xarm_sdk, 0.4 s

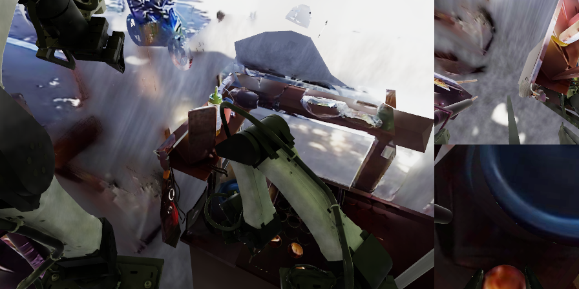R 264 -28 -228, 52 19 -83, 31 -95 -1, 33. L 282 268 304, 48 -2 -88, -4 -100 1, 92. Camera -177 16 548, 73 3 -69, 6 -100 3
right.set_servo_cartesian([263.9, -28.3, -227.6, -179.0, -33.8, 17.7])
right.set_gripper_position(306)
left.set_servo_cartesian([281.9, 268.4, 304.0, 179.6, -28.4, -2.0])
left.set_gripper_position(850)

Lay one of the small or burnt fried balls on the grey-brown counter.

right.set_servo_cartesian([262.0, -32.9, -236.5, -180.1, -33.3, 17.3])
right.set_gripper_position(300)
left.set_servo_cartesian([281.8, 268.4, 304.0, 179.6, -28.4, -2.0])
